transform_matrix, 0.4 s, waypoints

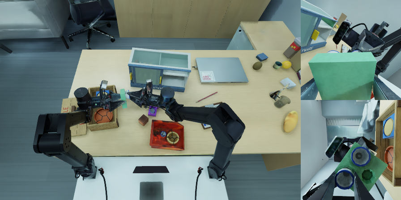R 311 112 210, 23 97 0, -1 0 -100, 30. L 310 150 183, 18 -98 0, -80 -15 59, 76. Camera -113 30 866, 52 -2 -85, 0 -100 2
right matrix: 0.974 -0.010 0.228 0.311 -0.228 -0.001 0.974 0.112 -0.010 -1.000 -0.004 0.210; gripper: 0.030
left matrix: 0.576 -0.798 0.177 0.310 0.102 -0.145 -0.984 0.150 0.811 0.585 -0.003 0.183; gripper: 0.076

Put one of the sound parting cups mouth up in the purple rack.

right matrix: 0.976 -0.007 0.219 0.313 -0.219 -0.011 0.976 0.097 -0.005 -1.000 -0.012 0.209; gripper: 0.016
left matrix: 0.576 -0.800 0.169 0.309 0.097 -0.138 -0.986 0.148 0.812 0.584 -0.002 0.184; gripper: 0.062
